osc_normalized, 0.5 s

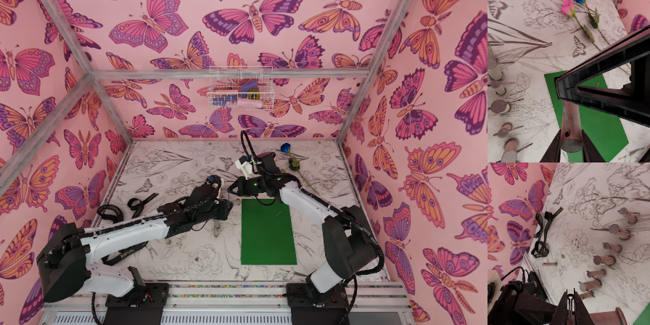R 312 -8 184, 17 82 -54, 38 -56 -74, 6. L 264 -3 158, 54 -55 -64, -32 -84 44, 19. Camera -126 -62 882, 63 1 -78, 0 -100 -1

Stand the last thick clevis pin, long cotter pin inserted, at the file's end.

[-0.031, 0.017, 0.008, -0.035, -0.146, 0.091, 1.00, 0.001, 0.003, -0.001, 0.094, -0.093, -0.109, 1.00]
